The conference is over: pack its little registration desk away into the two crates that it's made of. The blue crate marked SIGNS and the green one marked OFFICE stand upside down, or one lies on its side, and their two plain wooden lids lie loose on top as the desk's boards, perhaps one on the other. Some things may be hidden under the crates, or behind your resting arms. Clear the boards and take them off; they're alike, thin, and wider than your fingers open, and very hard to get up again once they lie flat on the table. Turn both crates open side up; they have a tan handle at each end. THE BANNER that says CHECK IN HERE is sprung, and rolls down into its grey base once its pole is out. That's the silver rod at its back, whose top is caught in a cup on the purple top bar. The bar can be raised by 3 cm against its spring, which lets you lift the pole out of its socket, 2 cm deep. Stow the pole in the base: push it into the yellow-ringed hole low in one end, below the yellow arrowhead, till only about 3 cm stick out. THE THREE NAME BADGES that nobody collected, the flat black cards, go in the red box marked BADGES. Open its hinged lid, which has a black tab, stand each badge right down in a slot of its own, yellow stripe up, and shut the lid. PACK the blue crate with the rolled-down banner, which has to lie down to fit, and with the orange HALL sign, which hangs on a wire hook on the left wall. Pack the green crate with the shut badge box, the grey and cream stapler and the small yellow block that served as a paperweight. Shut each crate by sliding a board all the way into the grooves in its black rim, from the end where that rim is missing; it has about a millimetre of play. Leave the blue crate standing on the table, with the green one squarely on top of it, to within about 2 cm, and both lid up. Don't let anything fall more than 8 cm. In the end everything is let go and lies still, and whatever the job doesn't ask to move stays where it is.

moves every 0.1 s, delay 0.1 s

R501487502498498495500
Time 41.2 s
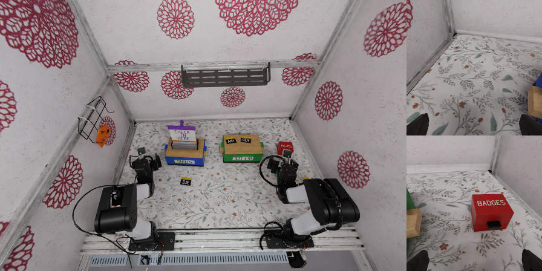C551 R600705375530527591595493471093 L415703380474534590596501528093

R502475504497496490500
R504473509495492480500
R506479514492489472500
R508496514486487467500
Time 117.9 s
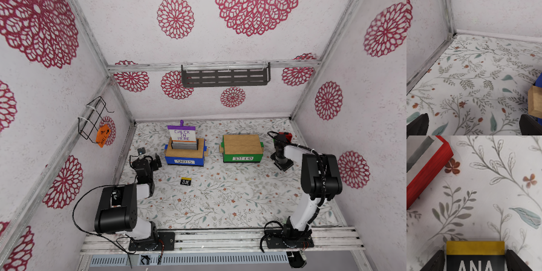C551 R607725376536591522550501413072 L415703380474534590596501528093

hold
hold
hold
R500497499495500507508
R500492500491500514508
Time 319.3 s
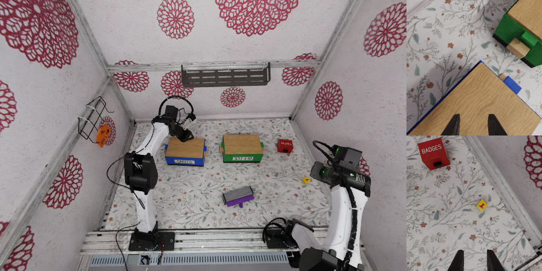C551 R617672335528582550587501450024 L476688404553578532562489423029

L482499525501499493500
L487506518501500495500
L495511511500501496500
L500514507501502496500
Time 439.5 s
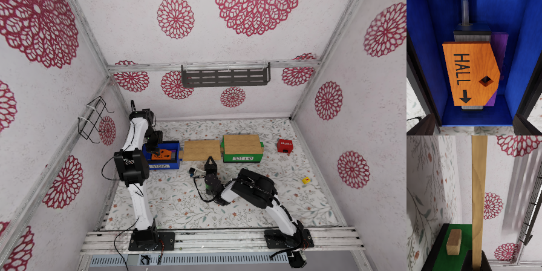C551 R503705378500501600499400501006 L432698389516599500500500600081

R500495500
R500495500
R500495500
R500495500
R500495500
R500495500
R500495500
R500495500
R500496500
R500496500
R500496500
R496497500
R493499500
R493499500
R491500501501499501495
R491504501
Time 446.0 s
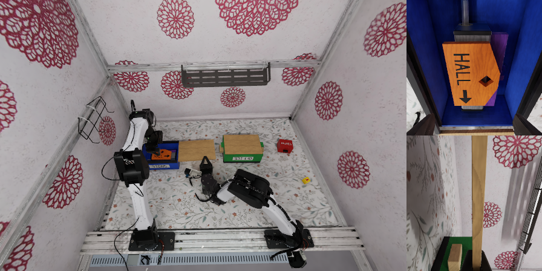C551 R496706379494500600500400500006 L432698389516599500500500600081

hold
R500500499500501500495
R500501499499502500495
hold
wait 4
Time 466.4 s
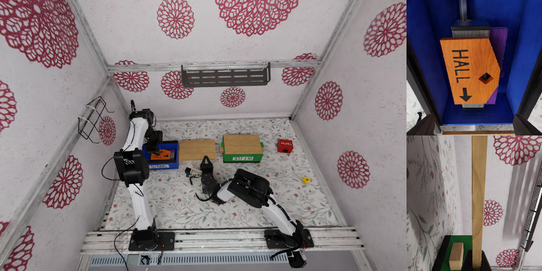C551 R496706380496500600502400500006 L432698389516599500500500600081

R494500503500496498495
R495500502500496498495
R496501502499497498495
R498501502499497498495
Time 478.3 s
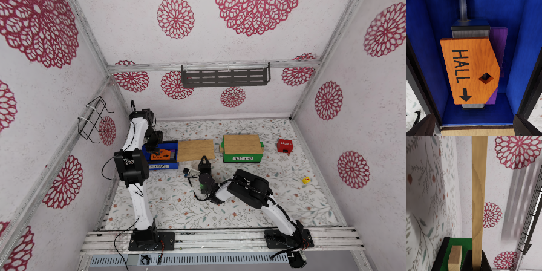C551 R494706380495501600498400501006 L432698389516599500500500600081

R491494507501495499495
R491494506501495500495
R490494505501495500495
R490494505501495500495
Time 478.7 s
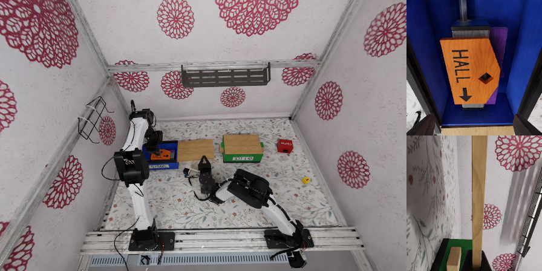C551 R494706380494501600496400501006 L432698389516599500500500600081

R490494505501495500495
R490494505501495500495
R490494505501495500495
R490494505501496501495
R491495503501496501495
R493496501500497501495
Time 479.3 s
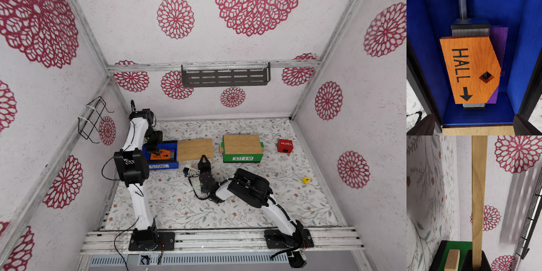C551 R493705382493500600496400500006 L432698389516599500500500600081

R495498501
R496499501
R496499500
R498499500
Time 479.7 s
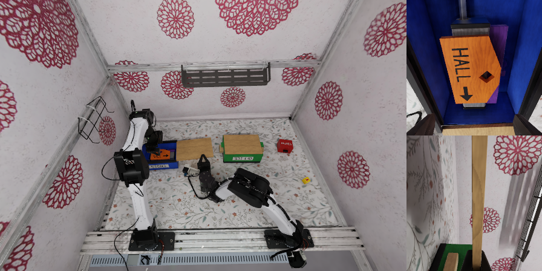C551 R492705382491500600496400500006 L432698389516599500500500600081

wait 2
R498498501500499501495
R496498502
R495497503500498500495
R494497503
R496498502
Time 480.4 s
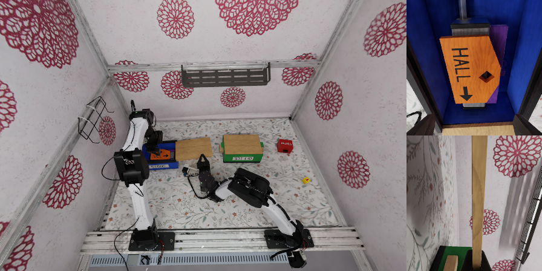C551 R491704382490501600496400500006 L432698389516599500500500600081

R497498501
R499498501
R499498501
R499498501
R499498501
R499498501
R499498501
R499498501
R499498501
R499498500
R499498500
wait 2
R499498499501500500495
R498498498501501499495
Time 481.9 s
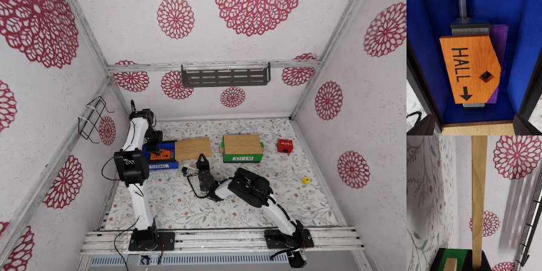C551 R490704383489501599495400500006 L432698389516599500500500600081

R498497498
R498497497500502499495
R499498497
R500499497
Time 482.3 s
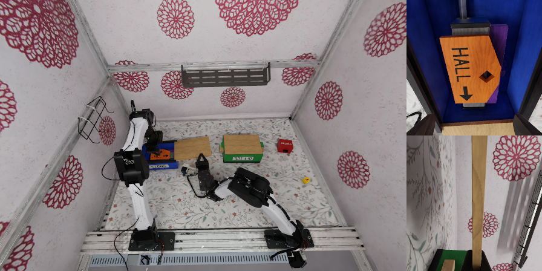C551 R490704383489501599493400500006 L432698389516599500500500600081

R500499496
R501499496
R501499496
R501499496
R501499496
R501499496
R500499496
R500499497
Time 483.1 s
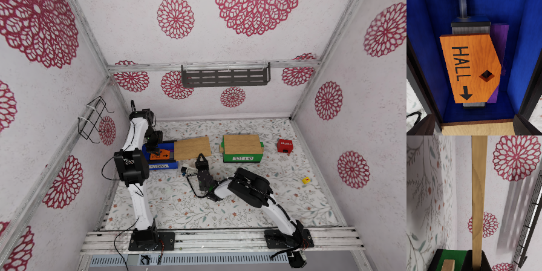C551 R489704382490501599493400500006 L432698389516599500500500600081

hold
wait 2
R500499499
R498498498500501499495
R497497498
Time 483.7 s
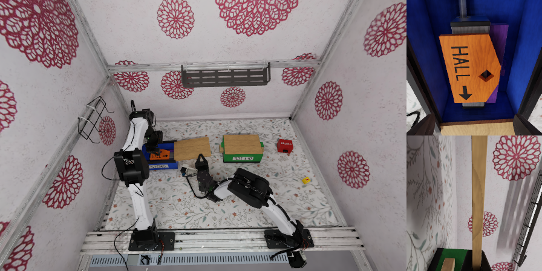C551 R489704382490501600493400500006 L432698389516599500500500600081

R497497498500502499495
R498497499
R499498500
R500498501
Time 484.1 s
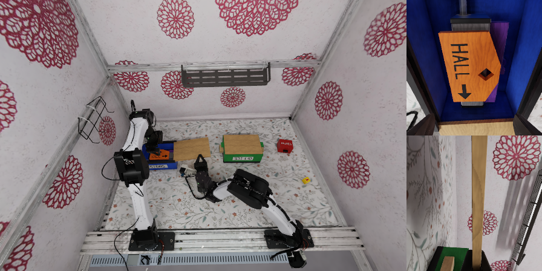C551 R488703381492501600493400500006 L432698389516599500500500600081

R500498502
R500498502
R500498502
R500498502
R501499502
R501498501
R501499501
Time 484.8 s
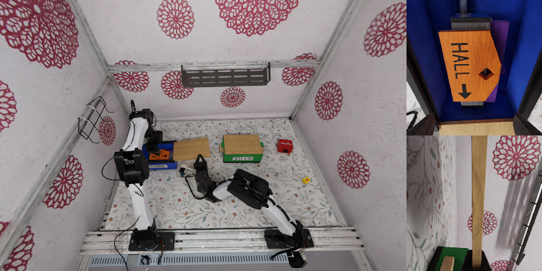C551 R488703381492501600492400500006 L432698389516599500500500600081

hold
R501499501
R501499501
R501498501
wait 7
R496497503501498498495
R491496505501497497495
R486495505501496497495
R483497504500495497495
R481501502500496498495
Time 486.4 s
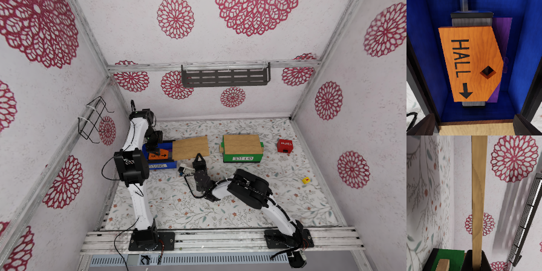C551 R486701382491500600490401499006 L432698389516599500500500600081

R481505501499496500495
R480509498499498502495
R479515494499500505495
R478519491500501507495
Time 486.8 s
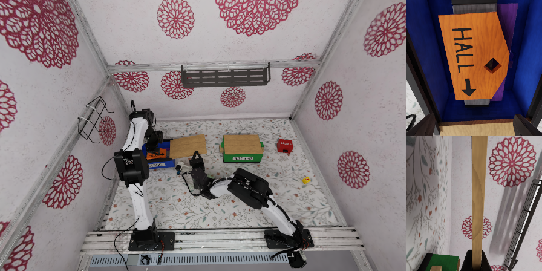C551 R482699383491501600488401500006 L432698389516599500500500600081

R478521490500502509495
R485519492499501508495
R488518493499502509495
R490517494499502509495
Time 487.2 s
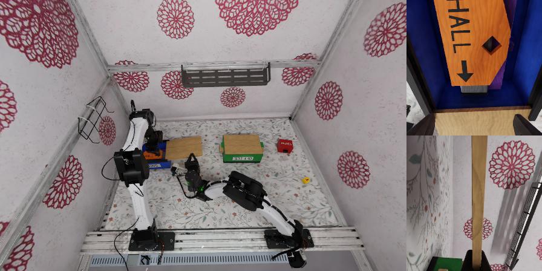C551 R477701381493501600490401500006 L432698389516599500500500600081

R488517494500502509495
R490516495500501509495
R491515495500501509495
R491515495500502509495
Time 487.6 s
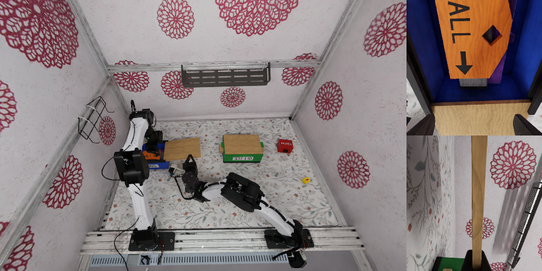C551 R475702380495501600492400500006 L432698389516599500500500600081

R490515495500502510495
R490516494500502510495
R493514495500501510495
R496513496500501509495
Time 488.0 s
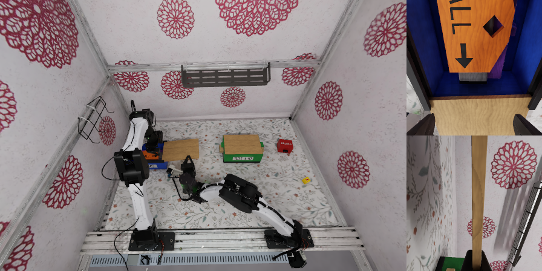C551 R472703379496501600493400501006 L432698389516599500500500600081

R497512498500500509495
R498512498500500509495
R498512498500500509495
R498512498500500508495
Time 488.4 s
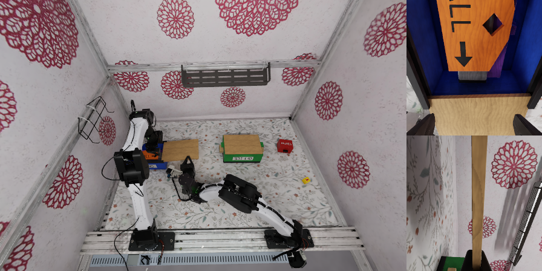C551 R472704379497501600494400501006 L432698389516599500500500600081

R498512498500500508495
R498512498500500508495
R498512498500500508495
R498512498500500508495
R498511498500500508495
R498510498501500507495
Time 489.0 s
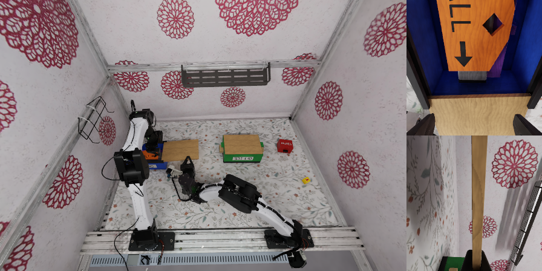C551 R472705379497501600496400501006 L432698389516599500500500600081

R498507499501500505495
R499506499501500504495
R499505499500500503495
R499505499500500503495
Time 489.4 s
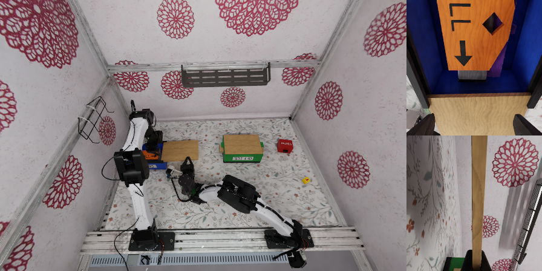C551 R472705379497501600498400501006 L432698389516599500500500600081

R499505499500500503495
R500505499500500503495
R500505499
R500505499
R500505499500500503495
R500505499
R500504499
R499503499
R499502499
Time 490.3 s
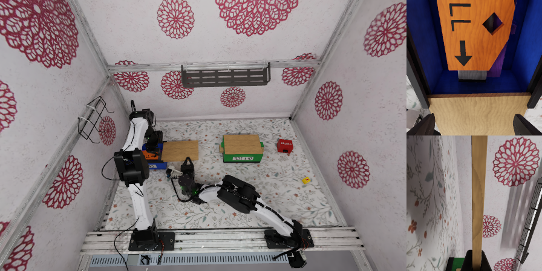C551 R472706379497501600500400501006 L432698389516599500500500600081

hold
hold
hold
R498501499501501500495
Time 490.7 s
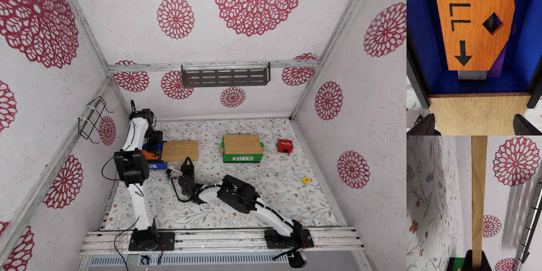C551 R472706379497501600501400501006 L432698389516599500500500600081

R497501498500502500495
R496500498
R497500498500503499495
R496499499
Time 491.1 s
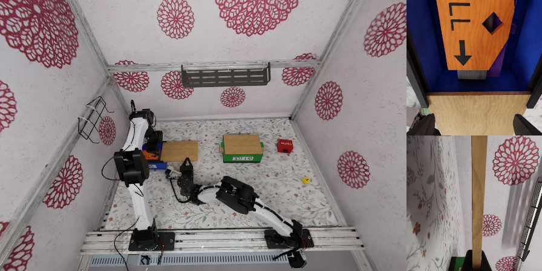C551 R470707378498500600502400500006 L432698389516599500500500600081

R496499500
R496499501
R495498501
R495498501
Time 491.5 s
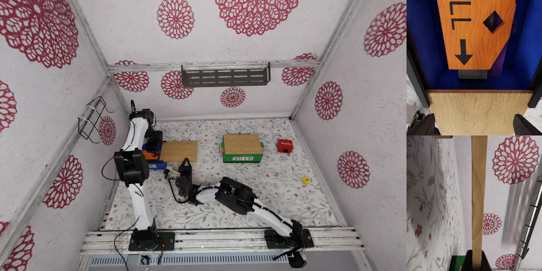C551 R469707378500500600502400500006 L432698389516599500500500600081

R494498501
R495499500
R496499500
R497499500
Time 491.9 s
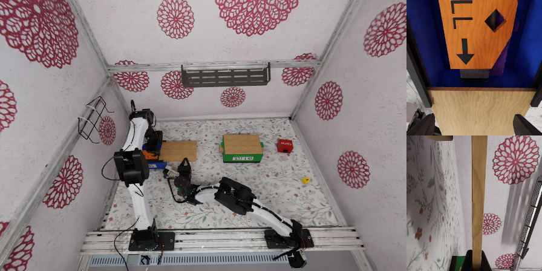C551 R468707378501500600502400500006 L432698389516599500500500600081

R498498500
R498498500
R498499500
R498499500
R497499500
R498499500
R498498500
R498498500
R498499500
R498499500
R498499500
R498499500
R498498500
R498499500
R498499500
R499499500
R499499500
R499499500
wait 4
R498499501500498499496
R497499503
R496499504
R495499505500497499496
R494499504
R494500504
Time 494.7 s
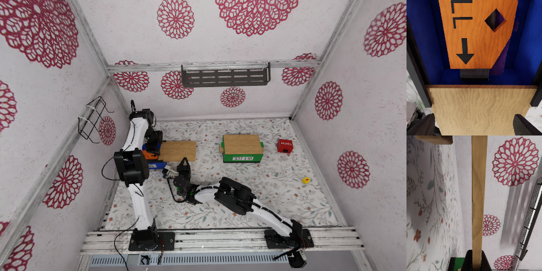C551 R467706378500500600501400500006 L432698389516599500500500600081

R494501503
R495502503
R495502502
R495502502
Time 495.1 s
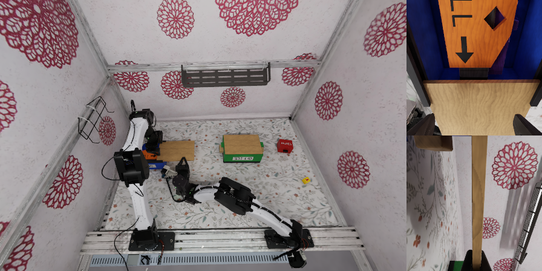C551 R465706379499500600500400500006 L432698389516599500500500600081

R494501502
R495502501
R496502501
R498502501
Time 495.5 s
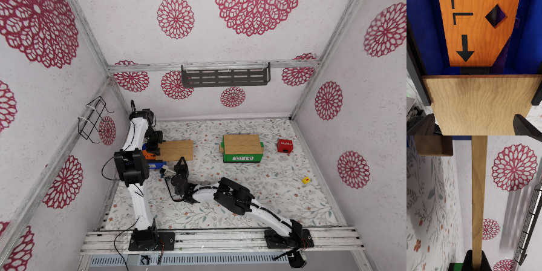C551 R463706379498500600500400500006 L432698389516599500500500600081

R500502501
R500502501
R500502500
R500502500
R501502501
R500502501
R500502500
R501502501
R501502501
R500502500
R500502500
R500502501
R501502501
R500502500
R501502501
R500502501
R500502500
R501502501
R500502500
hold
R500502501
R501502501
R500502500
R497502500
R494502499
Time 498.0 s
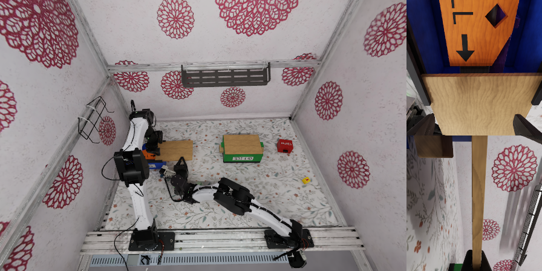C551 R463706379498500600500400500006 L432698389516599500500500600081

R492502499
R492502499
R492502500
R492502500
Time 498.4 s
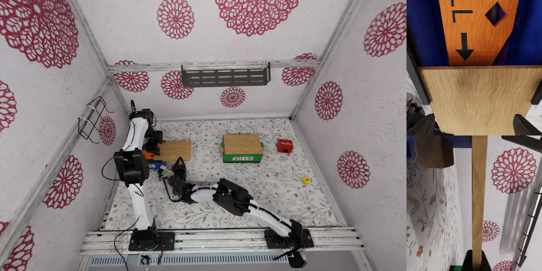C551 R460706379498500600500400500006 L432698389516599500500500600081

R491502500
R491502500
R494502500
R495502499
